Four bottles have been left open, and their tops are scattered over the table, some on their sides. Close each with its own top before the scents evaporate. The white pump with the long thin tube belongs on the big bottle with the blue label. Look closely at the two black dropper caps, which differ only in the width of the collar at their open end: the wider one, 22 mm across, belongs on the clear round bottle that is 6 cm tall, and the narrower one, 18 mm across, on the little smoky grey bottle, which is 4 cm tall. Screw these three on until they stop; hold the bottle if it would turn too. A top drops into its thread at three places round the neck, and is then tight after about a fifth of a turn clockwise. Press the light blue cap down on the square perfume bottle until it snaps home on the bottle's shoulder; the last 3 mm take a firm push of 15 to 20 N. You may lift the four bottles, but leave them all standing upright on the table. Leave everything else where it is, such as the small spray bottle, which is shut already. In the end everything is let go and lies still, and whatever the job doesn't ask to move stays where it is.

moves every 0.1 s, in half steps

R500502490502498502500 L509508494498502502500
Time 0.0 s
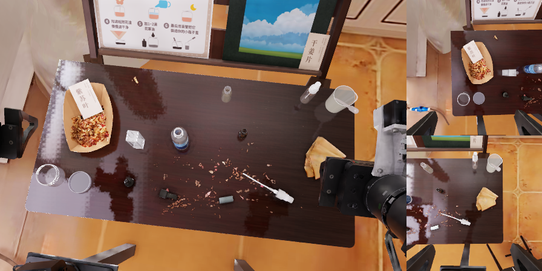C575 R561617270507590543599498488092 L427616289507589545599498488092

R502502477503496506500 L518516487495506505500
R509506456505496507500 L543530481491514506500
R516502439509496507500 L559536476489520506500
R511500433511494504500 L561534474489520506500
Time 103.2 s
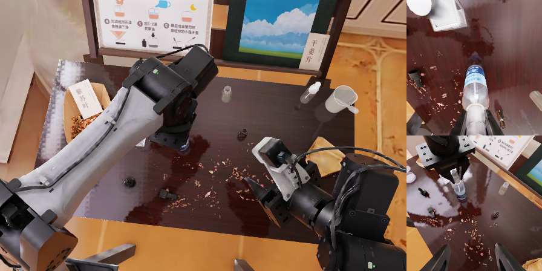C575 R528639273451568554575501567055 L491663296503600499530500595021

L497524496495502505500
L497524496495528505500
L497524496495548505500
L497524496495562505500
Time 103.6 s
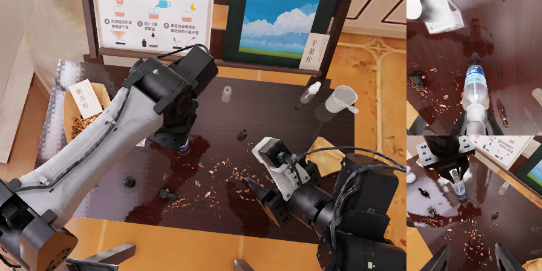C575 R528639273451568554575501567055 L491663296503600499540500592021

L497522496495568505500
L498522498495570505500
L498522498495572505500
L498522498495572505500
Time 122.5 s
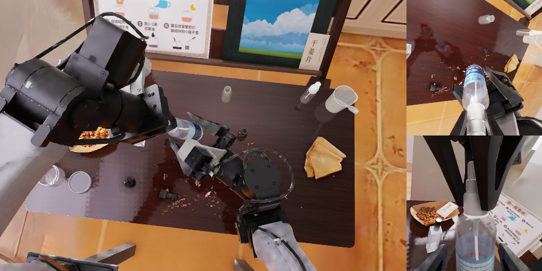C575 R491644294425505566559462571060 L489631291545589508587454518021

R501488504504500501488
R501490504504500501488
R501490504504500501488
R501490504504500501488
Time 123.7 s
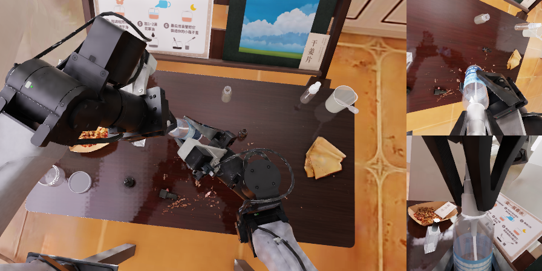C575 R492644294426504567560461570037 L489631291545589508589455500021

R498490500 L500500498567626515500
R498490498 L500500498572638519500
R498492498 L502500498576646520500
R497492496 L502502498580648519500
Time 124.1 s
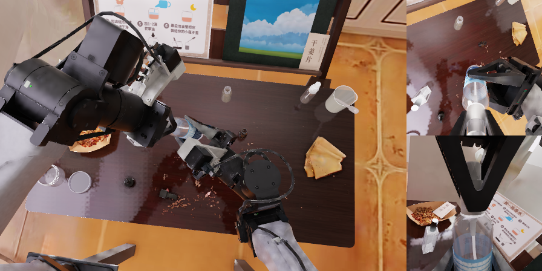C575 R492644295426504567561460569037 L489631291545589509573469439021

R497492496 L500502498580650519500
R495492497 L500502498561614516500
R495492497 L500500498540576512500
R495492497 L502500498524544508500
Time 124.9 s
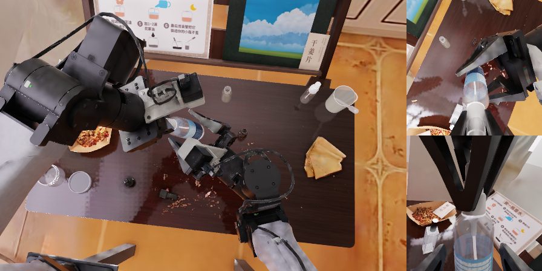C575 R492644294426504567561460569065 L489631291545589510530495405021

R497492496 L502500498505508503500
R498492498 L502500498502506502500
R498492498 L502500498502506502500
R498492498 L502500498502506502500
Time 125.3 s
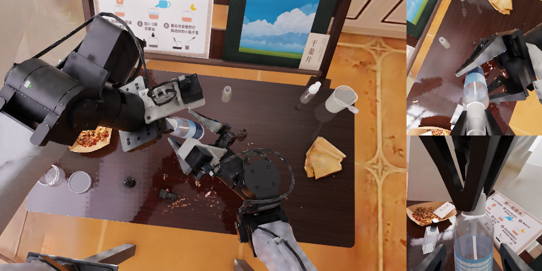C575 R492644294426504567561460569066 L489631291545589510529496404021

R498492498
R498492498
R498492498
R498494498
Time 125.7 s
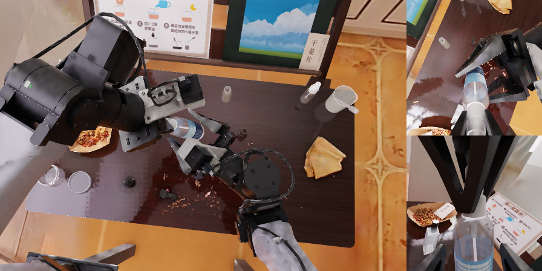C575 R492643294425503566560461570066 L489631291545589510528496404021

R498496498
hold
hold
R510498484500496500500
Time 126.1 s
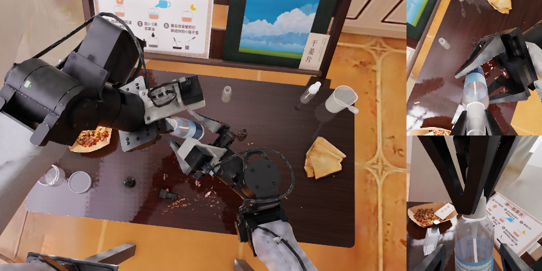C575 R491643294425503566560461570066 L489631291545589510527497404021

R519498470498494500500
R541496451
R560498435498498498500
R558510436493498497500
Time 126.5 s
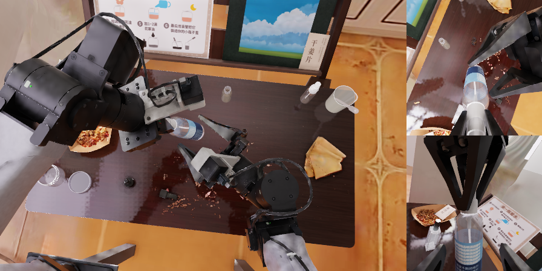C575 R498638289424500566560459569066 L489631291545589510527497404021

R554516436485500494500 L489506506499490506500
R556522436474502492500 L480510513498484511500
R554520445464508490500 L471520519492472513500
R548520458455512487500 L465530522484462515500
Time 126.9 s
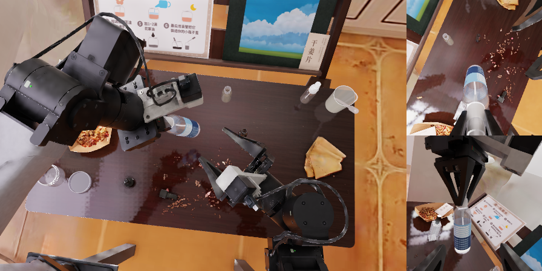C575 R508632282427502569562459567066 L487632292541590512532499405021

R538536469443514485500 L460540527479454518500
R541538477437518484500 L454548530475448520500
R549544476434522482500 L452548528475444520500
R555550475432526481500 L450544527475444520500
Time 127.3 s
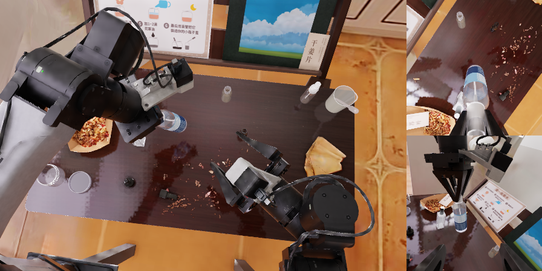C575 R513629280433521571565470570066 L482638297531594512552494415021

R560552472432528479500 L449542525477444522500
R560550468434526479500 L449544525479444522500
R559552464432522479500 L449546523480442524500
R557556462428518480500 L447546523480442524500
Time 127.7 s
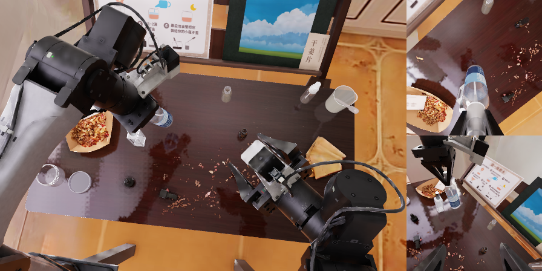C575 R522628279445544571572482567066 L476643302520597511572493431021

R552560459430514483500 L445546525480442526500
R545558452435510484500 L445546523482442525500
R533562452447506488500 L445546521482442525500
R521564456460502490500 L442546518484442527500
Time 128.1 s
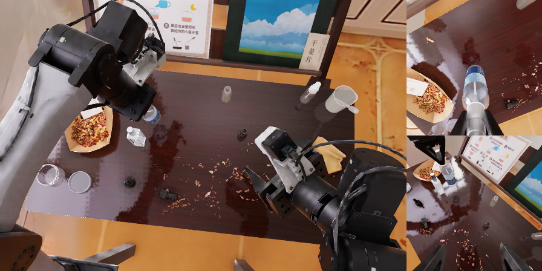C575 R528632277452563561575495565066 L471649307509599508587496451021

R512560462470500493500 L442544520484442527500
R507550470481498495500 L442546518485442529500
R498540476486496498500 L456550515484450523500
R492534477488496502500 L467558509481460517500
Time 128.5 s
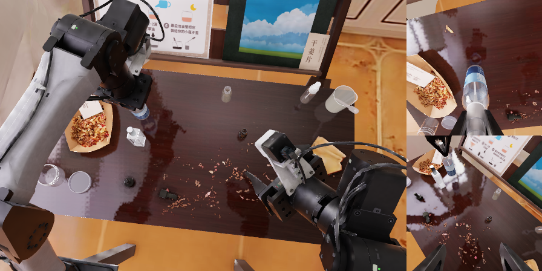C575 R529634276453566558575496565066 L466656311499600504596502473021

R492534477488496502500 L480552503484472511500
R492532477488496502500 L490544504487482508500
R492530479490496502500 L497534505490488504500
R492530479490496502500 L502532510494490501500
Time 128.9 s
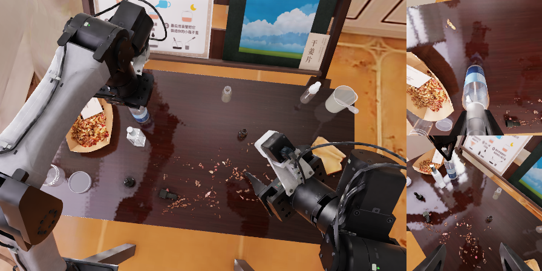C575 R529635276453566558575497565066 L466661313497600500598503479021

R494530479490496502500 L501526508494492501500
R494528479490496502500 L504526512496492501500
R492528479490496502500 L504526513496494499500
R492528479490496502500 L504530512496494499500
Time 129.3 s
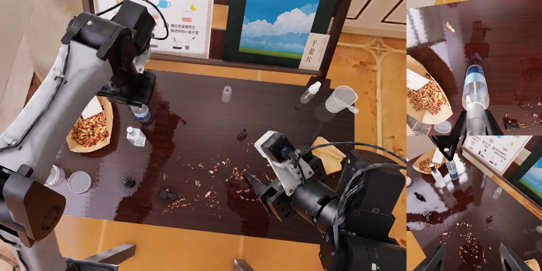C575 R529635276453566558575497566066 L467662314497600500598503480021

R492528479490496502500 L504532510494494499500
R495528481490496502500 L505526505496496499500
R495528481490496502500 L509522507497498496500
R492528479490496502500 L509520505
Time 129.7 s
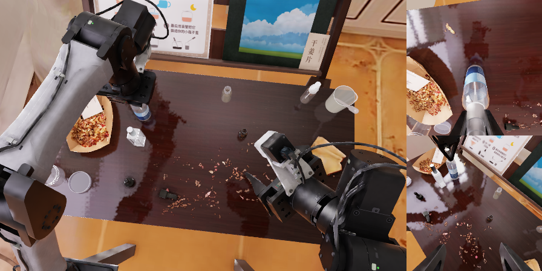C575 R529635276453566558575497566066 L467662314498600500598502480021

R492528479490496502500 L509520505
R492528479490496502500 L509520505
R495528481490496502500 L509520505
R495528481490496502500 L509520505
R493522481492496501500 L507520505
R493518483492496501500 L507520505
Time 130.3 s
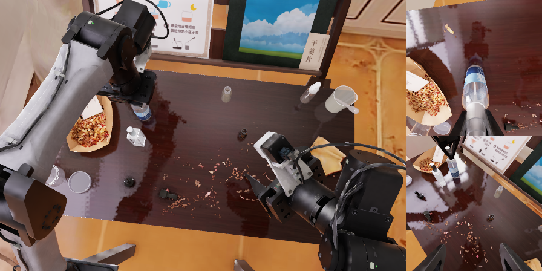C575 R529636275452567557575498566066 L467662314498600500598502480021

R493518483492496501500 L507520505
R495518483492496501500 L507520503
R495518483492496501500 L505520503
R493518483492496501500 L505520503
R493518483492496501500 L505520503
R493518483492496501500 L505520503
R495518483492496501500 L505520503
R495518483492496501500 L505520503
R495516485494496501500 L505518503
R494516487494496503500 L505518503
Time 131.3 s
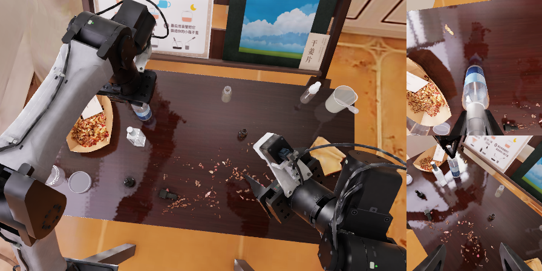C575 R529637275452567556575498566066 L467662314498600500598502480021

R494514487494496503500 L505518503
R494512487494496503500 L504518501
R494510487496496503500 L504518501
R494510489 L504518501
R496512488 L504518501
R496512488 L504518501
R496510488 L504518501
R496510488 L504518501
R496510488 L504518501
R496510488 L504518501
R496510488 L504518501
R496510488 L504518501
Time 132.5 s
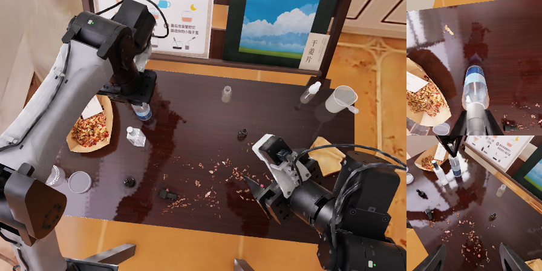C575 R528638274451568555575499567066 L467662315499600500598501481021

R496508490 L504518501
R499504492 L504518501
R499500494 L504518501
R499500496 L504518501
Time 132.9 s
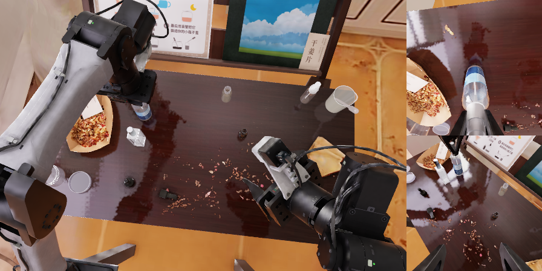C575 R528639273451568554574500567066 L467662315499600500598501481021

R499500496 L504518501
L504518501
L504518501
L504518501
L504518501
L504518501
L504518501496500501536
L504518501496500501536
L500512498496500503521
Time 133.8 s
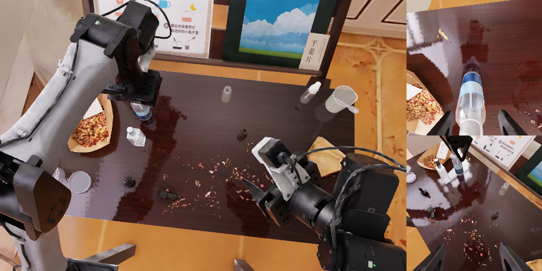C575 R528639273450568554574500567066 L469667316500600499598500481055

L493490493
L490480491
L490480489
R511492494500504498500 L488462486503500504500
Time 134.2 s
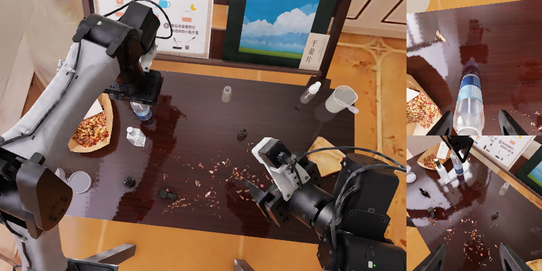C575 R528639273451568554574500567066 L469667317501600499598499481056

R522486488499508496500 L487444484504500501500
R547478478497516494500 L487414484508498501500
R564472471497522492500 L487386484512500500500
R557470476497518492500 L484388478510500500500
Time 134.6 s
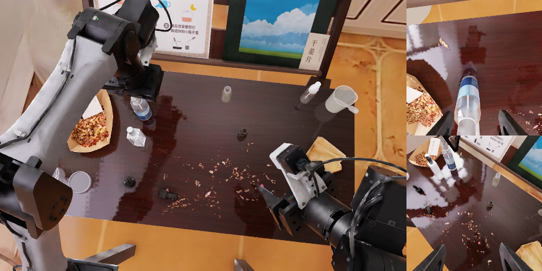C575 R536638269457570557581502559066 L471662319503600504598498481056

R551470477499516492500 L480382467511502502500
R549478476497516492500 L478374455511506502500
R541482481497514492500 L478380455511506502500
R528490487499508492500 L477394445510516509500
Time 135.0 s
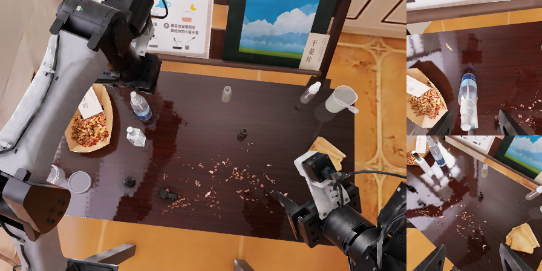C575 R543637266463572559586502551066 L471652320505599509598497480056

R517500495501504492500 L476418431507528515500
R513508496499502494500 L480452416500542522500
R510520496 L482478406494550527500
R506518501 L485492411496556527495
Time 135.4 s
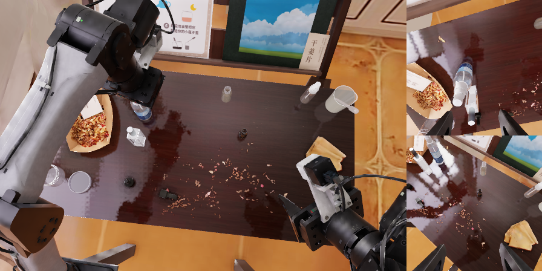C575 R544638265464573558586502551066 L473650311502600506593500463055

R508510509 L488494427502556526495
R510498513 L488488437506558523500
R510496513 L491482443510558521500
R510496513 L491482443508558521500
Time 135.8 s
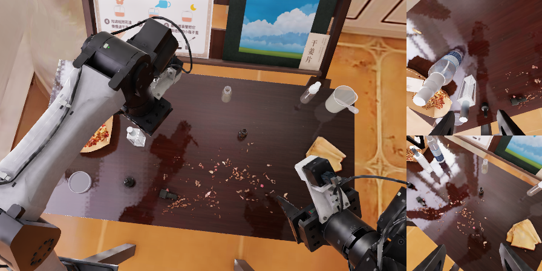C575 R544639264464573558586503551066 L475656301495600502580505440052

R510496513 L488484441508558521500
R510496513 L488488441506558521500
R510496513 L486488441504558522500
R510496513 L487488443503558520500
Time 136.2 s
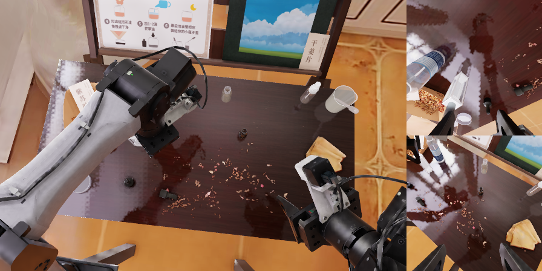C575 R544639265464573558586502551066 L477661292488599501560508420052

R510496513 L487488443503558520500
R508494509 L484488442503558520500
R505494507 L485488444504558522500
R505494507 L485488446504558522500
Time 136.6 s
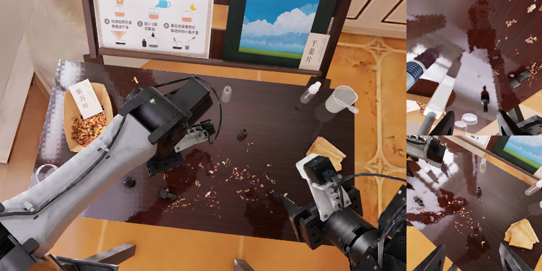C575 R545639265465573558586501551066 L479665283482598501536508407052

R505494507 L485490446504558522500
R503494508 L485490446503558520500
R503494506 L483490448501558520500
R503494506 L484488450501556520500
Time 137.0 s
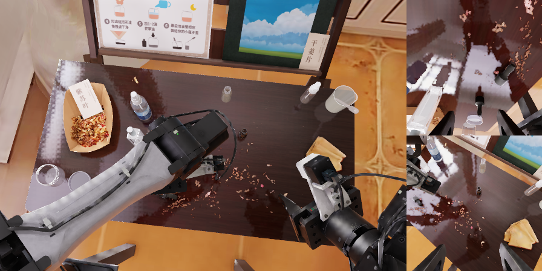C575 R545639265465573558586501550066 L482670274475597503509506401052

R503494506 L484490452501556520500
R503494506 L482490454501554520500
R503494506 L481490461503548518500
R503494506 L477484473505538515500
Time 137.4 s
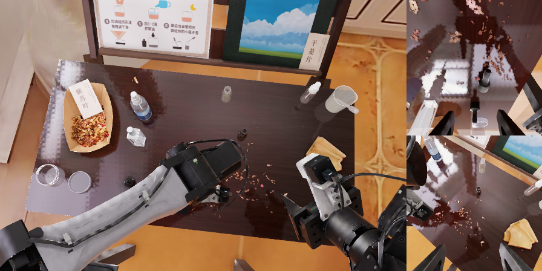C575 R545639265465574558586501550066 L484674267470595506485502401052

R503494506 L475484484506528513500
R501494504 L472484492506520513500
L471486495506516511500
L469488495504514513500
